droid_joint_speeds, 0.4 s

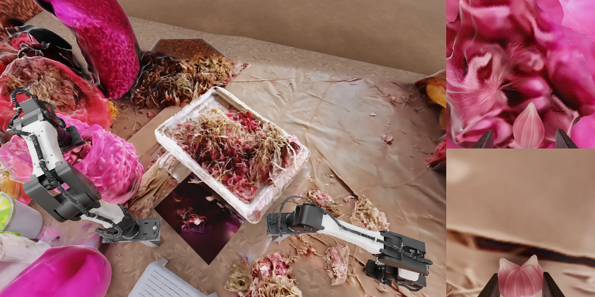R joints -113 182 121 -31 0 -84, -177 -718 27, 2 4 -100, -49 -87 -4, 36. L joints 35 86 80 -65 -1 2, 269 506 536, 26 22 -94, 56 -83 -4, 53. Camera -174 -36 1244, 50 -1 -86, -4 -100 -1

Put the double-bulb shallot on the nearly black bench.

[0.00, -0.07, -0.02, -0.03, 0.00, 0.00, 0.68, 0.00, 0.00, 0.00, 0.00, 0.00, 0.00, 0.42]
